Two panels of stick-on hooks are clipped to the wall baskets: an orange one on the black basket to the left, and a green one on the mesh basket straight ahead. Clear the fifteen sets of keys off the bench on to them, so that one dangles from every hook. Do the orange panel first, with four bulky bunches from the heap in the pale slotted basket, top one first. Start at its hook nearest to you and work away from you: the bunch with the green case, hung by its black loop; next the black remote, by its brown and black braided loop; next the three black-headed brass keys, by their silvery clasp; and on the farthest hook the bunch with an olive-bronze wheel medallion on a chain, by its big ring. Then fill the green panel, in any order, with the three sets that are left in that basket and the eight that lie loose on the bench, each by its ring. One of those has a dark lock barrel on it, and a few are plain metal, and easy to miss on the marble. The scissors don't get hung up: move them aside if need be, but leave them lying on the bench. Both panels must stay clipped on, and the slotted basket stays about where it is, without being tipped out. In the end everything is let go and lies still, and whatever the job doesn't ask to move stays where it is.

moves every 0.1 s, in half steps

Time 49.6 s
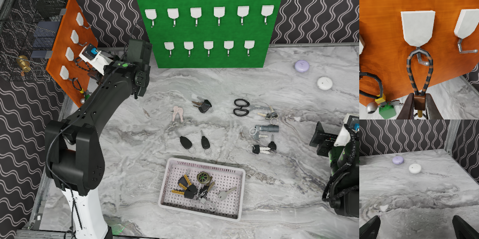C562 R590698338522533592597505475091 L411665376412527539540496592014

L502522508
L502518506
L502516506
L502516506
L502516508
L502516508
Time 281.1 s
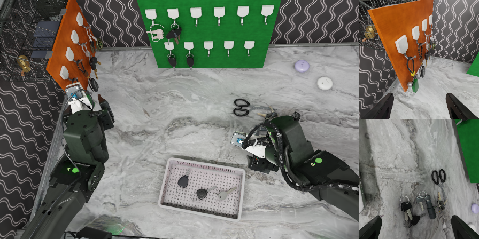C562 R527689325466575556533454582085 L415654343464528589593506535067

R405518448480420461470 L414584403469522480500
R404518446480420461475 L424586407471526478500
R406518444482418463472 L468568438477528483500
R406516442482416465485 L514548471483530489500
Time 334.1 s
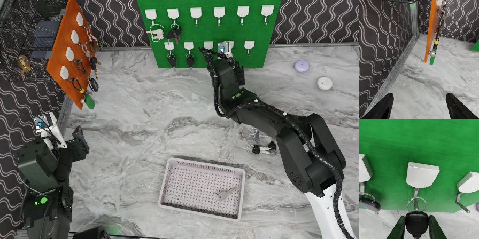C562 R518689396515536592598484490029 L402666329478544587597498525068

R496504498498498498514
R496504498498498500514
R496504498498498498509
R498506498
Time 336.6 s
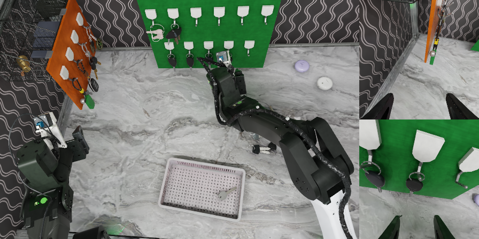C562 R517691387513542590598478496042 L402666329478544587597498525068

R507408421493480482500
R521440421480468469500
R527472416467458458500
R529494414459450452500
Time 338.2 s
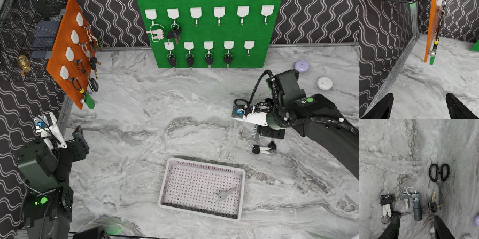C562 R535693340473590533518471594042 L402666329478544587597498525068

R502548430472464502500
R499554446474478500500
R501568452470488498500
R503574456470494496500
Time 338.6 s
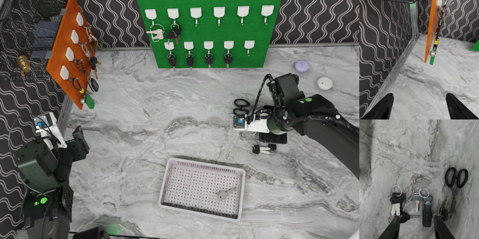C562 R534699336470593523508479597042 L402666329478544587597498525068

R505572458470496496500
R505568460470498496500
R505566460472498496500
R506546464476498498500
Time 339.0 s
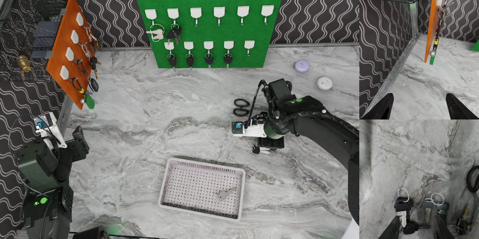C562 R535709334473595513507488599042 L402666329478544587597498525068

R504526468482498499500
R502510470488498501500
R502506472488498501500
R502506472488498501500
R502506472488498501500
R502506472488498501500
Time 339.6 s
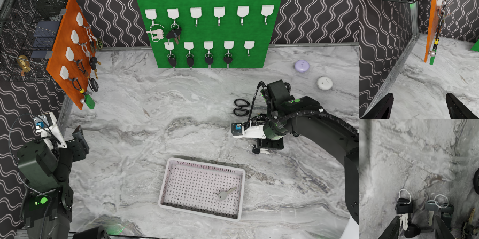C562 R535711334473596512507490599042 L402666329478544587597498525068

R502506472488498501500
R502506474490498501500
R503506480492500500500
R503504486
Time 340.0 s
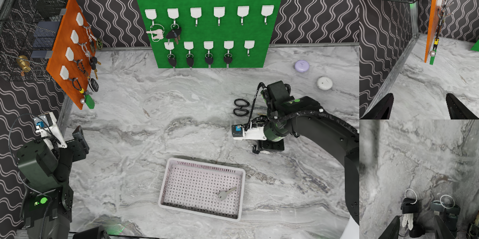C562 R535711332473596508506493600042 L402666329478544587597498525068

R503504488
R503504490
R501504490
R501504490
R501504492
R503504492
R501504490
R501504490
R501504490
R501504492
R501504492
R501504492
R501504492
R501504492
R502502494
R502502494
R502502494
R502508494496500500500
R503514492
R503520492494498498500
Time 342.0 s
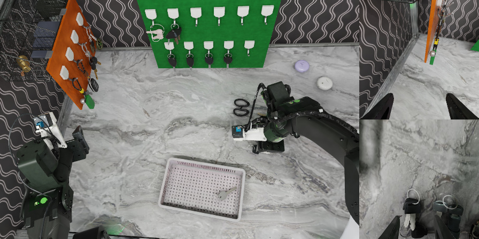C562 R535711331473596507506494600042 L402666329478544587597498525068

R505526492492498499500
R505524492492498499500
R504522494494498498500
R504518494494498498500
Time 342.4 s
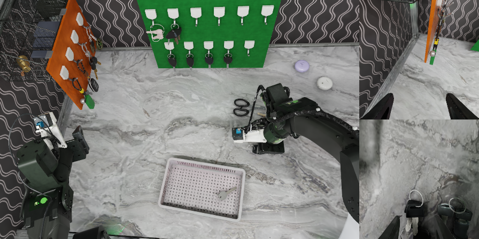C562 R535714330474596504505497600042 L402666329478544587597498525068

R503522492492498499500
R503524492492498499500
R503522492492500499500
R504518494494500498500
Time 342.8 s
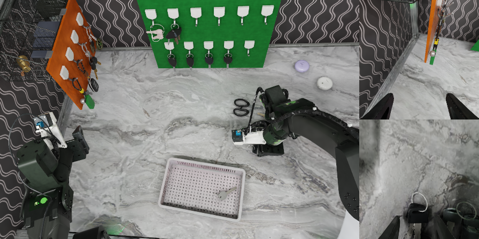C562 R536717329474597501504500600042 L402666329478544587597498525068

R504518494494500498500
R503520492494500498500
R503520492492500499500
R504516494494500498500
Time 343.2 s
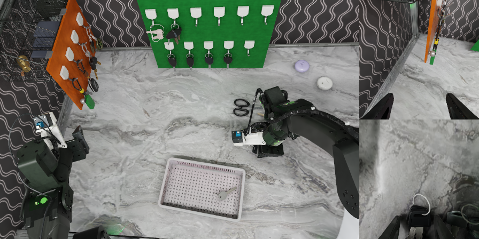C562 R536718329475597499504502600042 L402666329478544587597498525068

R504514494
R500500500500500500500
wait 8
R500504498498500500495
R500506498498500500495
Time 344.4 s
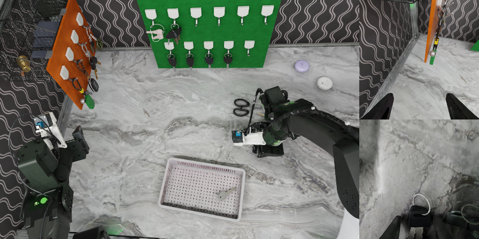C562 R536718329474597499504502600039 L402666329478544587597498525068

R500506498498500500494
R500504498498500500494
R500504498498500500494
R500506498498500500494
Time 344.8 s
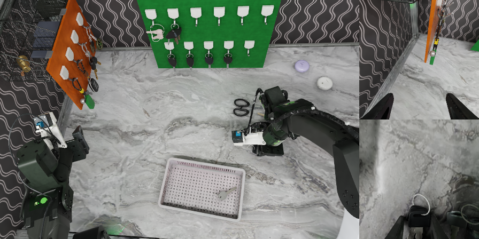C562 R536718329474597499504502600031 L402666329478544587597498525068

R500504498498500500494
R500504500498500500494
R500504498498500500494
R500504500498500500495
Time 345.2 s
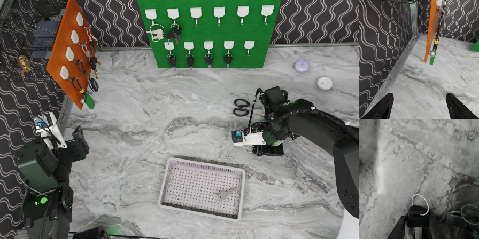C562 R536718329474597499504502600029 L402666329478544587597498525068

R500504500498500500495
R500504500498500500507
R500504500
R500504500
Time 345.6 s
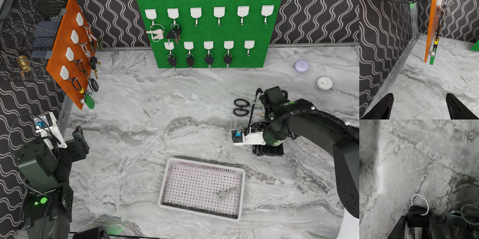C562 R536718329474597499504502600029 L402666329478544587597498525068

R500504500
R500504500
R500504500
R500504498
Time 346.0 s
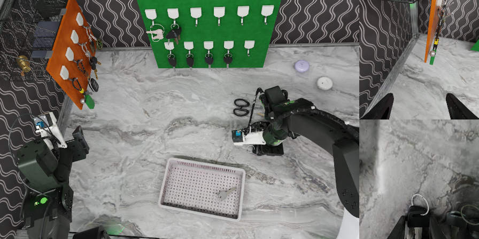C562 R536718329474597499505503600029 L402666329478544587597498525068

R500504498
R499472508510500501500
R495438516520500505500
R488404527531506510500
R480370537539512514500
R459348553543534519500
R442344564540552526500
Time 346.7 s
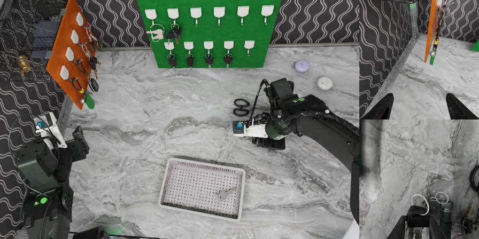C562 R533704333469594513513490599029 L402666329478544587597498525068

R427344577538566534500
R421340583538572538500
R427338585537576546500
R429332589537578554500
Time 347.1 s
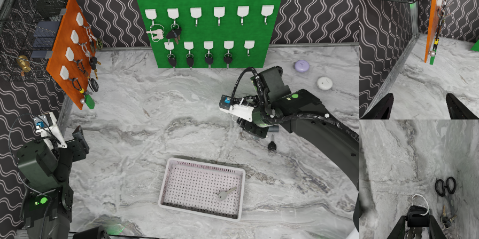C562 R523691341465588531539483591029 L402666329478544587597498525068

R429330589538576562500
R429326589538572568500
R429322587537568574500
R429320587537564580500
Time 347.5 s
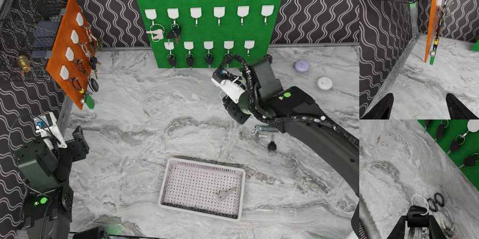C562 R511674352459574553572490569029 L402666329478544587597498525068

R429324587533560586500
R429330585532554588500
R429340583528550592500
R431342580526546595500
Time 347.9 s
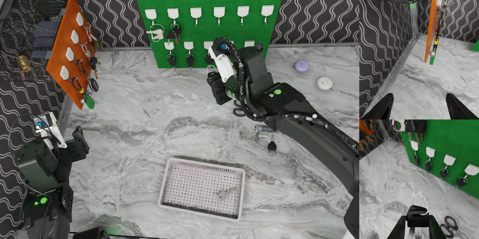C562 R502662361453557567585510551029 L402666329478544587597498525068

R437344578526540595500
R441340576528536592500
R461360581529530576500
R475380584528522560500
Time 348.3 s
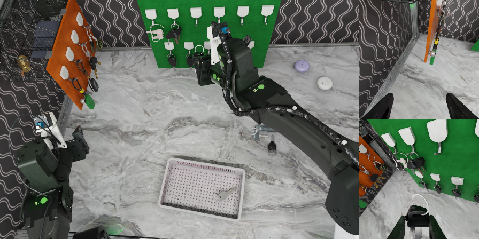C562 R493654373449539577585538537029 L402666329478544587597498525068

R491406587525516545500
R501422584524512533500
R511432573524510525500
R512436559523506521500
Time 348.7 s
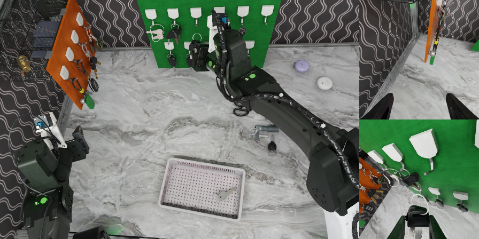C562 R491656386450533580582547532029 L402666329478544587597498525068

R504426536525504518500
R499414518525502518500
R499404508527504518500
R499398508527504518500
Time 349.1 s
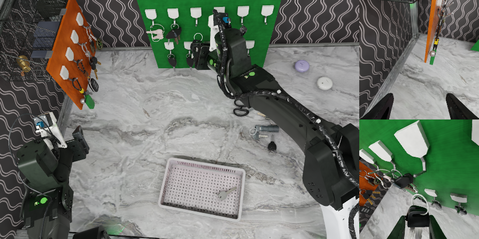C562 R492659388450534580582548532029 L402666329478544587597498525068

R500400508527504518500
R500402508525504516500
R500402508525504516500
R500404508525504516500
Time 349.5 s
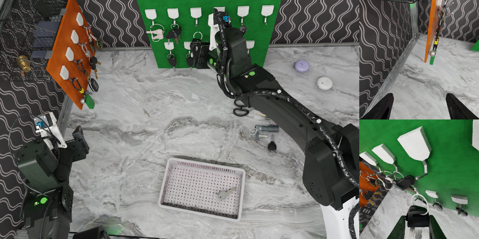C562 R491657389449533580581548532029 L402666329478544587597498525068

R500408506525504516500
R500412506523504517500
R502412506523504517500
R502412506525504516500
R502412506525504514500
R502412506525506514500
R502414506523506515500
R502414506523504515500
R502414506523504515500
R502412506523504515500
R502414506523504515500
R502414506523504515500
R502414506523504515500
R502414506523506515500
R502414506523506515500
R502414506523504515500
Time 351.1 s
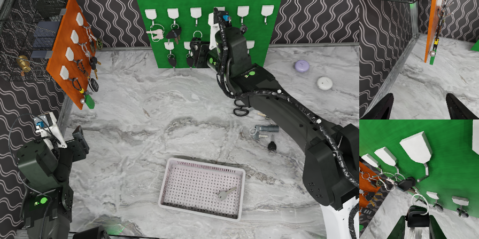C562 R491657389449532580581549532029 L402666329478544587597498525068

R502416506523504515500
R502418506523504515500
R502418506523504515500
R502420504521504513500
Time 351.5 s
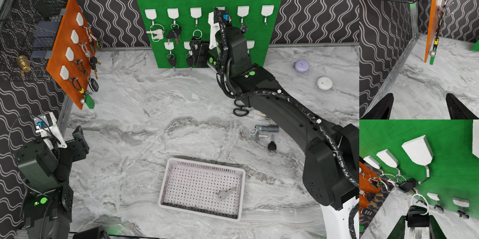C562 R491656389449531580581549533029 L402666329478544587597498525068

R502422504521504513500
R502422504521504513500
R502422504521504513500
R502422504521504513500
R502422504521504513500
R502428504519504511500
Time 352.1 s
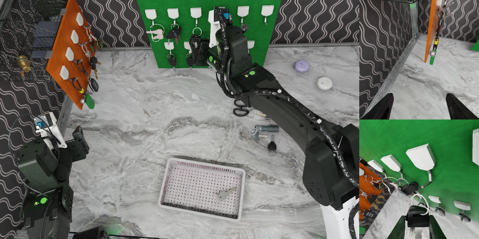C562 R491653390449527581580549534029 L402666329478544587597498525068

R504438502515504509500
R506452500510504507500
R506464498508502505500
R506468496506502504500
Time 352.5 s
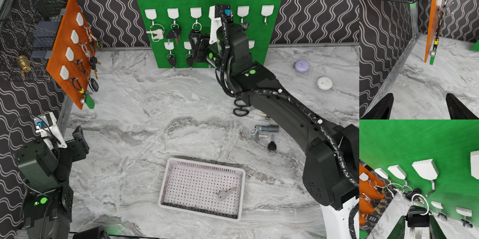C562 R491650390449524582579550535029 L402666329478544587597498525068

R504468496506502504500
R504470494506502504500
R506470496506502504500
R506470496506502504500
R506472496506502504500
R504472494506502504500
R504472494506502504500
R506474494
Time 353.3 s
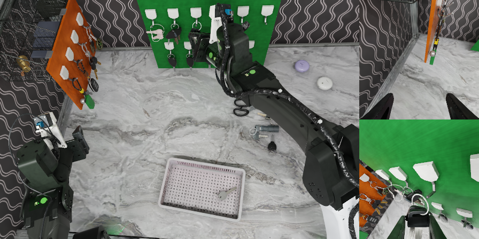C562 R491650390449523583579550535029 L402666329478544587597498525068

R506474496
R506476496
R506476494
R506476494
R504480498
R502484502
R502486504
R500490508
R497496510
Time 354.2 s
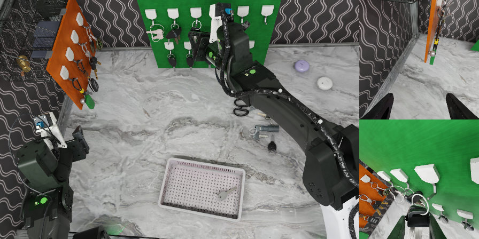C562 R491648391449521583579550536029 L402666329478544587597498525068

R497500512
R497508510
R497518510
R499522508
